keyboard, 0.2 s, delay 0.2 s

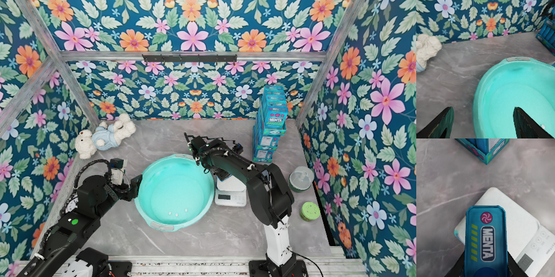R 79 795 479, 40 84 36, 59 7 -81, 33. L -273 691 388, 28 41 87, 95 -2 -30, 69. Camera 905, 0 78 63, 100 0 0

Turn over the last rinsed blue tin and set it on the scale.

R> w1 x10 L> w1
